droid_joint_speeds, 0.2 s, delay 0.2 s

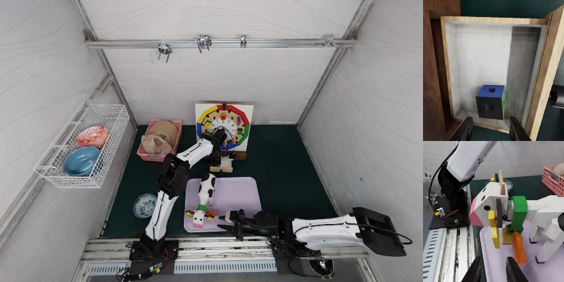R joints 83 60 14 31 3 -3, 70 21 146, 21 94 -27, 98 -22 2, 27. L joints -32 131 110 -54 -1 60, 419 29 51, 21 -13 -97, -98 0 -21, 35. Camera -121 64 881, 64 -1 -77, -2 -100 0

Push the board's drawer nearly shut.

[0.00, 0.00, 0.00, 0.00, 0.00, 0.00, 0.69, 0.00, 0.02, 0.03, -0.02, 0.00, 0.00, 0.63]
